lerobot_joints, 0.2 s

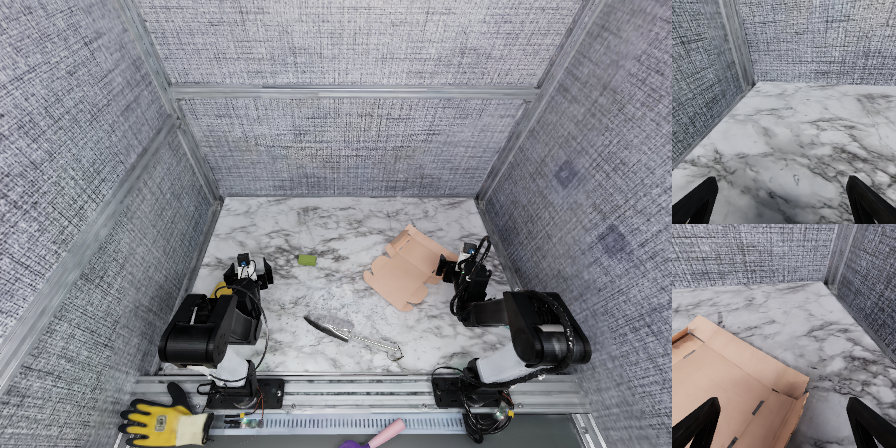R joints -2 90 17 52 10 2, 373 -346 83, 91 -21 -35, -21 -98 3, 93. L joints -1 91 8 71 -16 1, 348 341 103, 95 25 -18, 24 -97 -7, 93. Camera -126 64 882, 63 -1 -77, -1 -100 0
{"right_j1.pos": -1.5, "right_j2.pos": 89.6, "right_j3.pos": 17.5, "right_j4.pos": 51.5, "right_j5.pos": 10.3, "right_j6.pos": 2.4, "right_grip.pos": 100, "left_j1.pos": -1.3, "left_j2.pos": 90.8, "left_j3.pos": 8.4, "left_j4.pos": 71.1, "left_j5.pos": -16.2, "left_j6.pos": 1.2, "left_grip.pos": 100}

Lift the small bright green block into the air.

{"right_j1.pos": -1.5, "right_j2.pos": 89.6, "right_j3.pos": 17.5, "right_j4.pos": 51.5, "right_j5.pos": 10.3, "right_j6.pos": 2.4, "right_grip.pos": 100, "left_j1.pos": -0.9, "left_j2.pos": 88.5, "left_j3.pos": 9.1, "left_j4.pos": 66.9, "left_j5.pos": -14.7, "left_j6.pos": 2.0, "left_grip.pos": 69}
